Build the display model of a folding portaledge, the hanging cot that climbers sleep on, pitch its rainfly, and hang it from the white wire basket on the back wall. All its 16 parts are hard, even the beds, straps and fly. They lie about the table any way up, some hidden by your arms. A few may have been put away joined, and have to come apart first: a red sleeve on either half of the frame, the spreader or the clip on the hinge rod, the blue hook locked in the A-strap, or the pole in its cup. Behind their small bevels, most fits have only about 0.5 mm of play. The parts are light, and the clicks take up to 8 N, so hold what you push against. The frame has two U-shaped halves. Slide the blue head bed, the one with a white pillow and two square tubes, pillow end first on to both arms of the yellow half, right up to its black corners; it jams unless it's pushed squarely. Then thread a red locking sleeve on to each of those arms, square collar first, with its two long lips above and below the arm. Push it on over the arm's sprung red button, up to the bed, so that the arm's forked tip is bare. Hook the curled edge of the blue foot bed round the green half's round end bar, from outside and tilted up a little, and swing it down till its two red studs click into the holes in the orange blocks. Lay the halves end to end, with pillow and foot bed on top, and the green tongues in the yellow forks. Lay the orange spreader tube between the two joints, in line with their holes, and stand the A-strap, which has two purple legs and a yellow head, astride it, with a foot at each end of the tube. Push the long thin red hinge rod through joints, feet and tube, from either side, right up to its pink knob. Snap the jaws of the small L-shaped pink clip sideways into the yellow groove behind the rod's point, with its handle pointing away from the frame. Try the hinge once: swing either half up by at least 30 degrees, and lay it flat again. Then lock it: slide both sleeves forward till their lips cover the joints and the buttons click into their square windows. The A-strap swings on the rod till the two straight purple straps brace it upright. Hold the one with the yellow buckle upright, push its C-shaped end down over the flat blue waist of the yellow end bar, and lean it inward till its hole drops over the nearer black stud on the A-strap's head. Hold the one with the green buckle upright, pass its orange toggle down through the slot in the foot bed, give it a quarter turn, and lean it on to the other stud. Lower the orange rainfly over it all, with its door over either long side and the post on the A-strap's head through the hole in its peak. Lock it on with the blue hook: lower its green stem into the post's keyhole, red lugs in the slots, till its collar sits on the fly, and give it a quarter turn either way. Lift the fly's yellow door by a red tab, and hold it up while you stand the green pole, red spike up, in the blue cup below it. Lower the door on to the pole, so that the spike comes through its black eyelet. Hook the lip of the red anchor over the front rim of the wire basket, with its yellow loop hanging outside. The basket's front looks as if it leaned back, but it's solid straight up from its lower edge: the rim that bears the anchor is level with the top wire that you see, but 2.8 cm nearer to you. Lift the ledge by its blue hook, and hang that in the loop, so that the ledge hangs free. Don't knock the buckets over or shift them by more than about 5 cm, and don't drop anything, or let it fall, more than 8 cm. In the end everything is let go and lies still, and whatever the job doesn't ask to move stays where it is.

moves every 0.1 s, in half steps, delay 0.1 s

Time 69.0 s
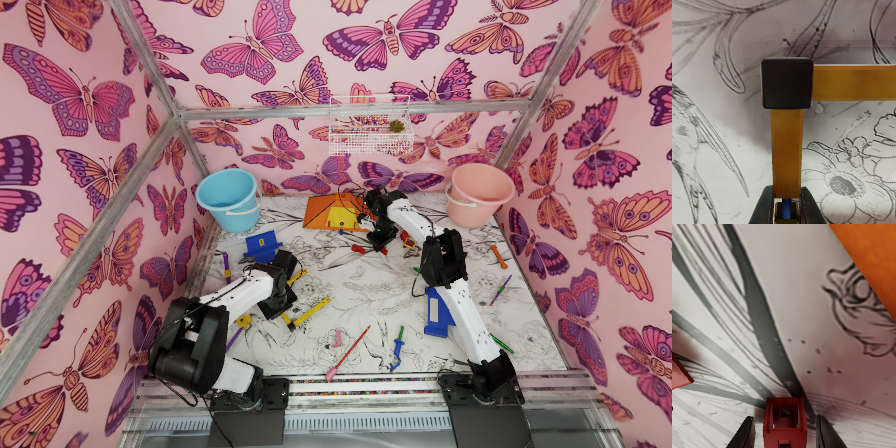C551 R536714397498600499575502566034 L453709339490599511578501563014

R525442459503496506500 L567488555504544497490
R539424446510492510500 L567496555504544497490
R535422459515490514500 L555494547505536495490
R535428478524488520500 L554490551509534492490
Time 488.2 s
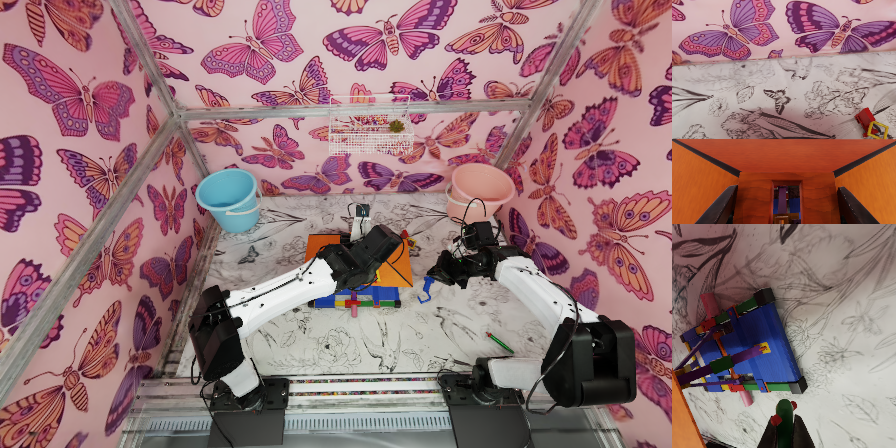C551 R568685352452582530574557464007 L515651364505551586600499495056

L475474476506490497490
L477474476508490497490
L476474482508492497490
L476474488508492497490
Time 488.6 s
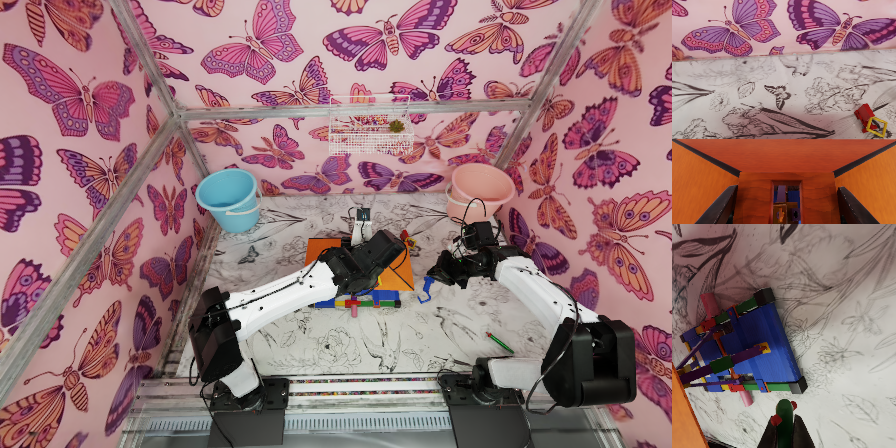C551 R568685352452582530574557464007 L515652361504551586600499496056

L474474492508492497490
L475472494508492497490
L477472494508492499490
L477472494508492499490
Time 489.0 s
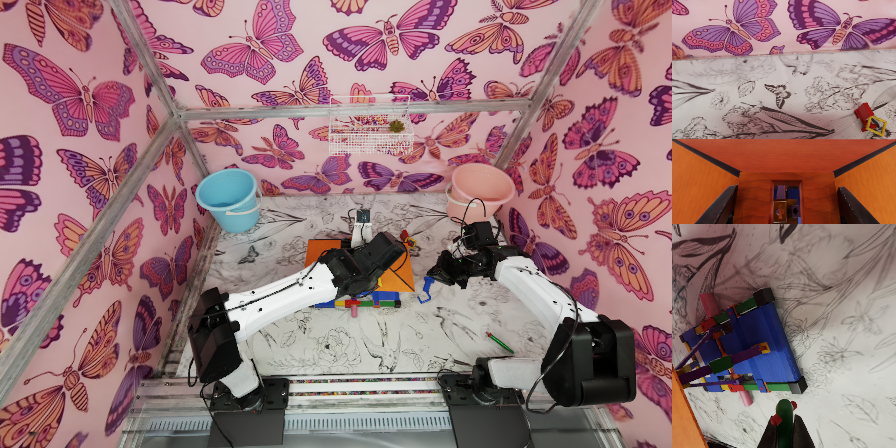C551 R568685352452582530574557464007 L514652361503551586600498497056

L481476495506494499490
L487484498
L494496499
hold
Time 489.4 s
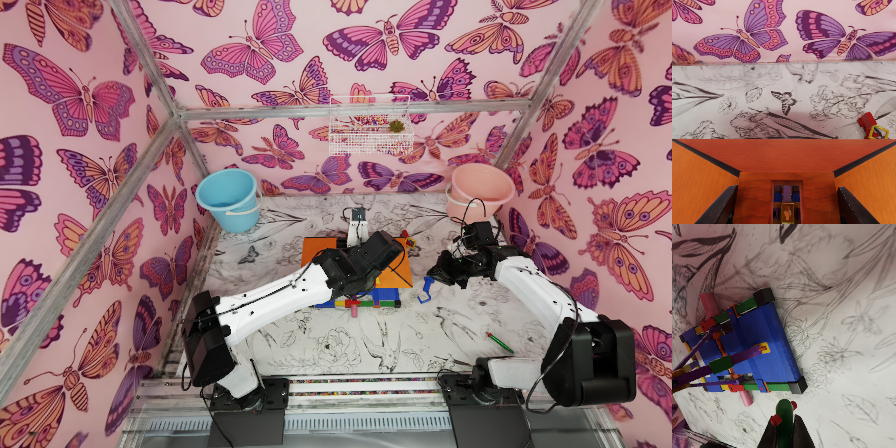C551 R568685352452582530574557464008 L512648360501548588600497500056

L502504500
L502504502
L504502501
L504502501
L504502501
L504502501
L504502501
L504502501
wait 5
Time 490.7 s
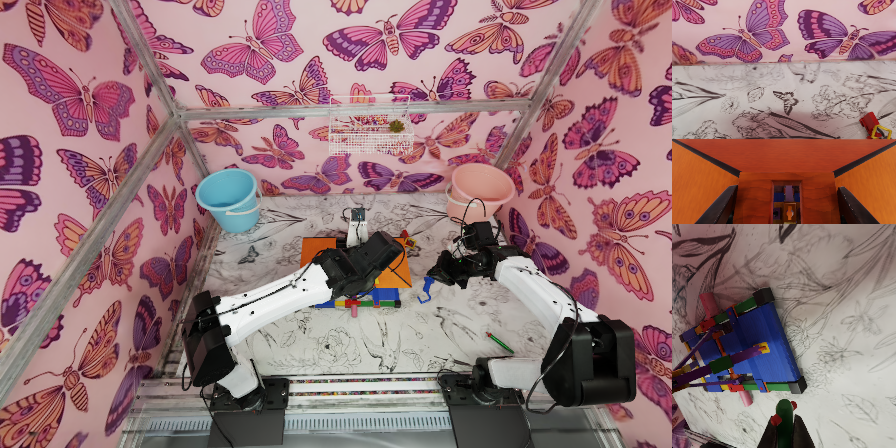C551 R568685352452582530574557464008 L511648360501548588600498500056

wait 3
L504522499
L506548499
L506578499
L504598499
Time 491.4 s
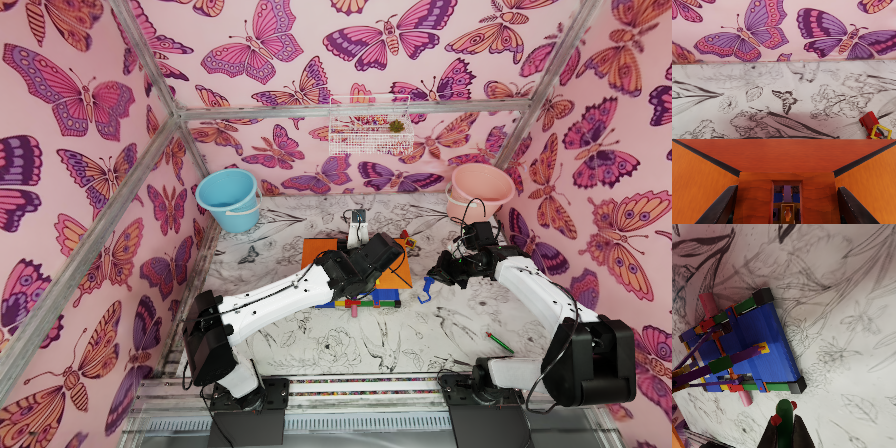C551 R568685352452582530574557463008 L512651360501548588600498500056

L504568501
L507560503503502495490
L509552504503502491490
L505556503503502493490
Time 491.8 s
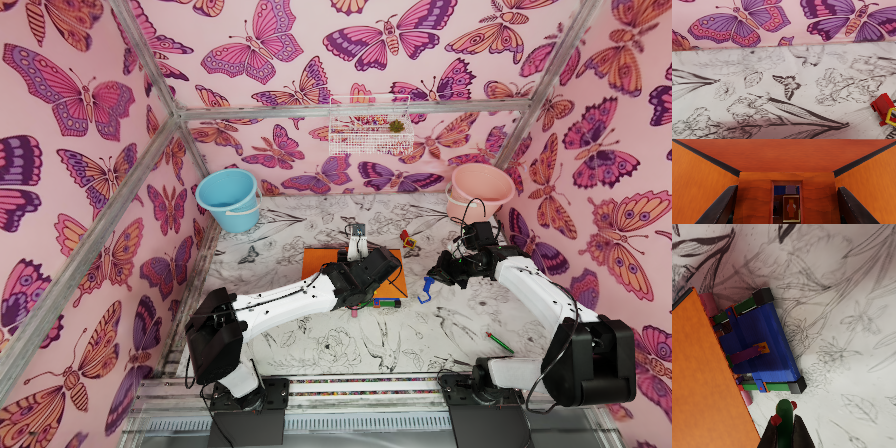C551 R568685352452582530574557463008 L512663360500549587600500500056

L504552501
L505546503
L502542502
L502536502
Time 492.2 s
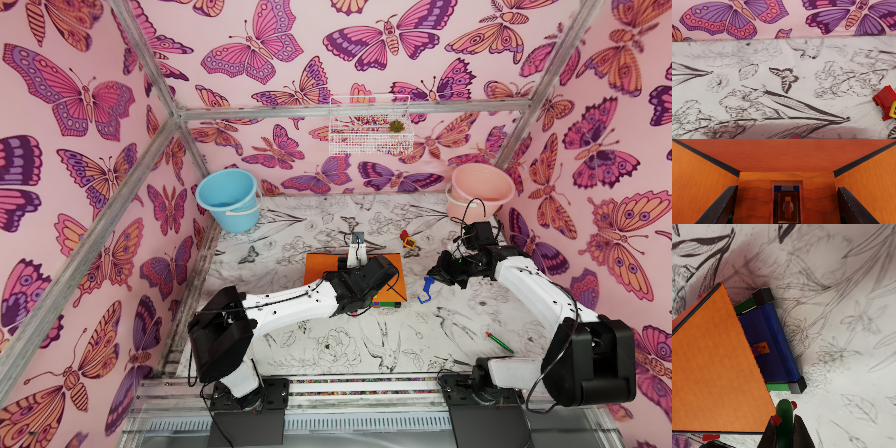C551 R568685352452582530574557463008 L512670360501548588600498500056

L500528500
L498526500
L498526498
L496532499
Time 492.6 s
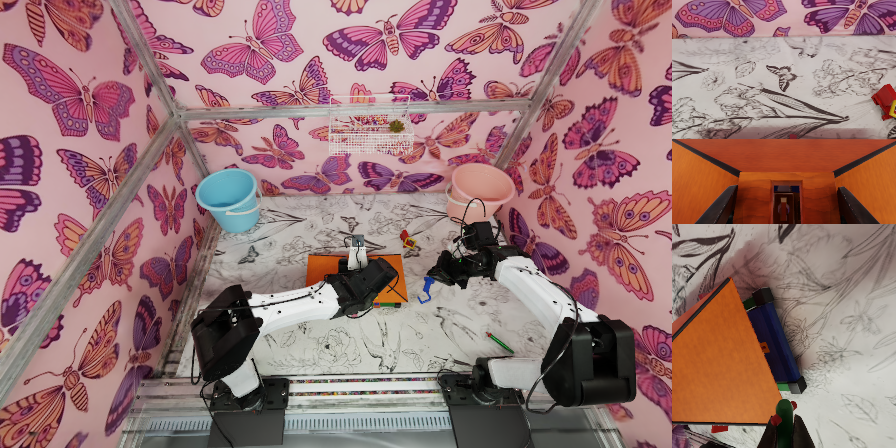C551 R568685352452582530574557463008 L513673360502547588600496500056

L496534499
L496532499
L496526499
L496520499
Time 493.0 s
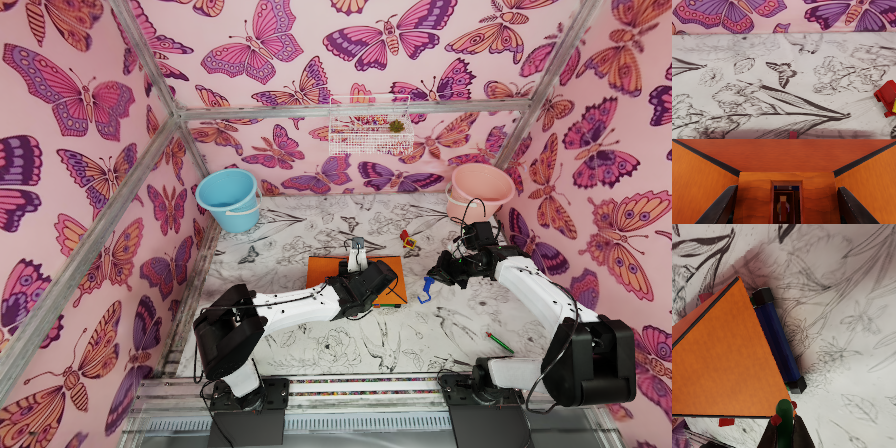C551 R568685352452582530574557463008 L513676360502547588600496500056

L494516499
L493516497
L493518497
L493514497
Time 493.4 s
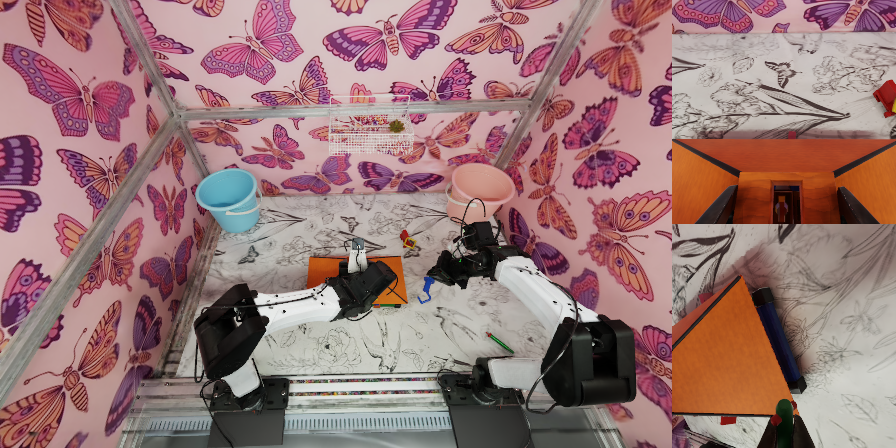C551 R568685352452582530574557463008 L513677360502547588600496500056

L498506498
hold
hold
hold
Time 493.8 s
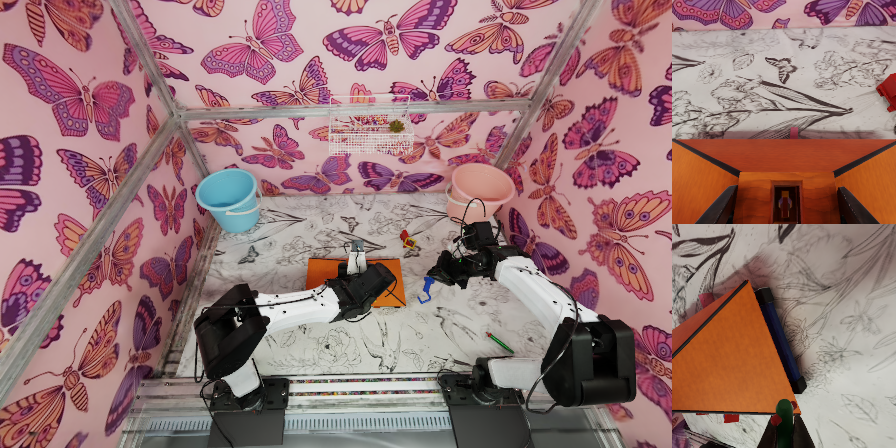C551 R568685352452582530574557463008 L513678360502548588600497499056

hold
L496504503
L495508505498498498490
L497512505
L499512504
L499514504
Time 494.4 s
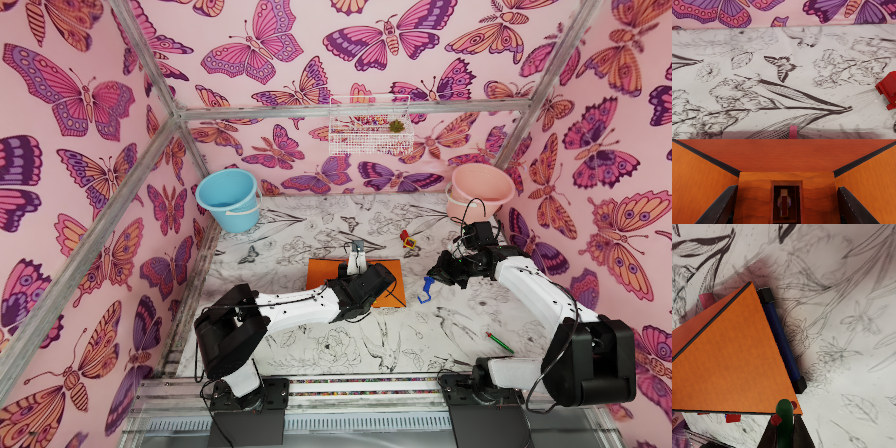C551 R568685352452582530574557463008 L513679360503548587600497498056

L497514505
L497516505
L494520503
L494526503
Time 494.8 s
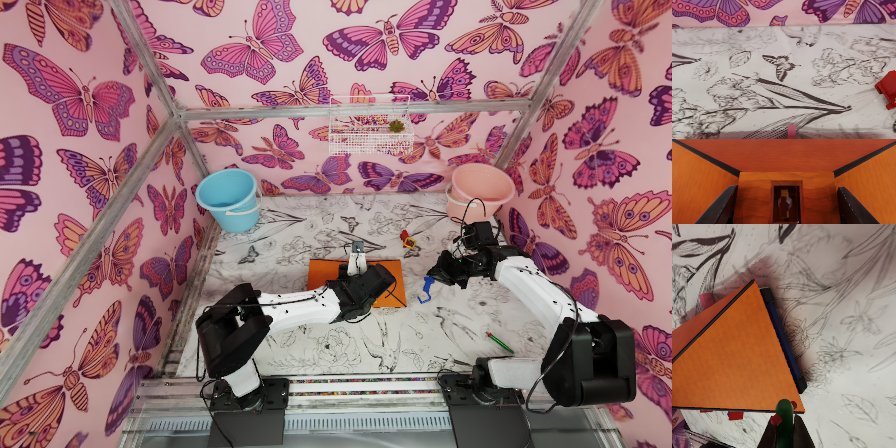C551 R568685352452582530574557463008 L513680360503548588600496498056

L496528503
L496520503
L498510502
L498506502
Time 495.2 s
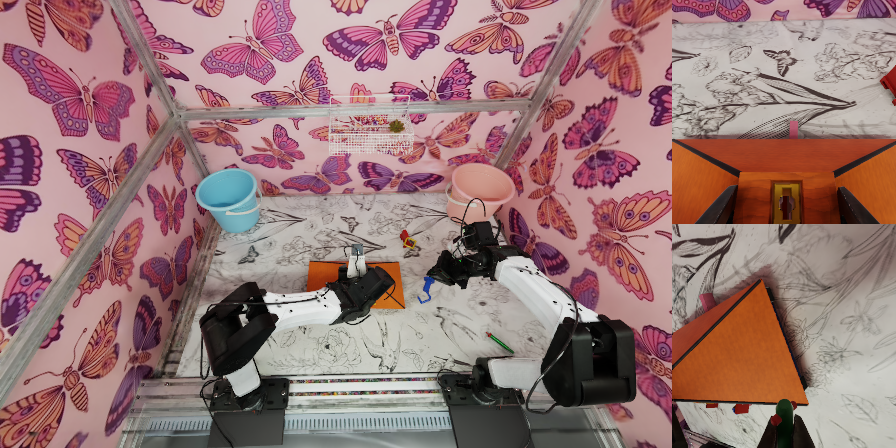C551 R568685352452582530574557463008 L513683360503548588600497498056

L496506503
L496506503
L496506503
L496506503
L496506501
L498506500
L498506500
L498506500
L498506500
L498506500
L498504498
L500500500500500500490
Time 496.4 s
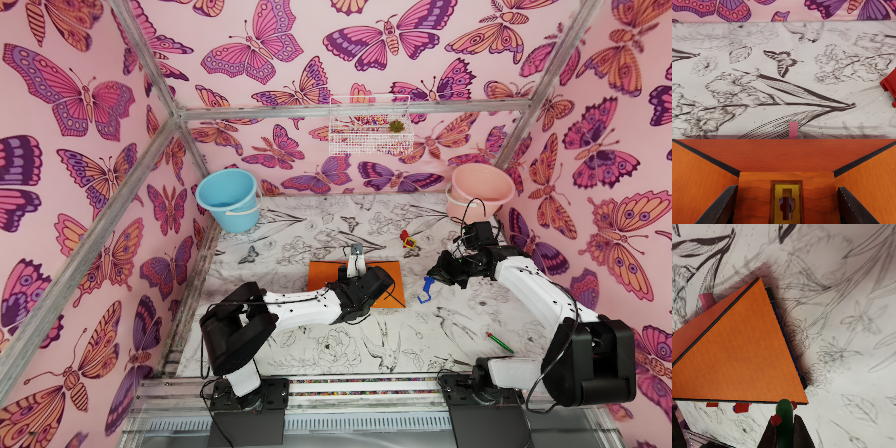C551 R568685352452582530574557463007 L513683360503548588600496499056

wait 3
R482496491487502506494 L502492500502500498515
R464490482472504513494 L506482499504500497515
R453486474461508519494 L504482499504500497512
R445484463454508525494 L504482499
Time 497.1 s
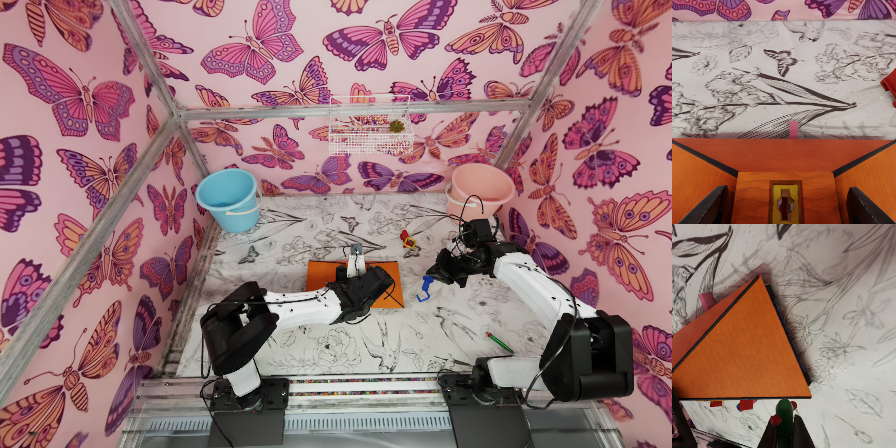C551 R566684352451583526572556459007 L513683361503548588600496499069

R443486455450508525494 L504480499
R443484453448510528494 L504482499
R441484452446510528494 L504482499
R442482449446510528494 L504480499
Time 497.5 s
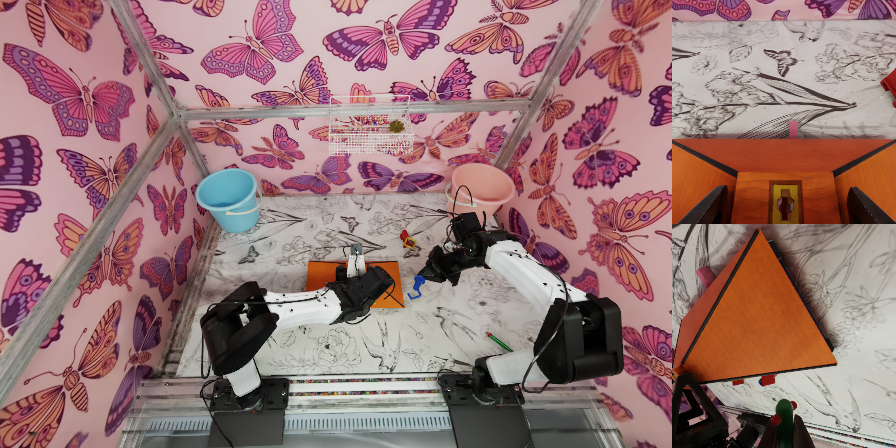C551 R559682349443581511564553445007 L513683361503548588600496499069

R443480451446510528494 L504478489
R443478451446510528494 L504476479
R441476452444510528494 L500466457502500498500
R441476452444510528494 L497456436502500500500
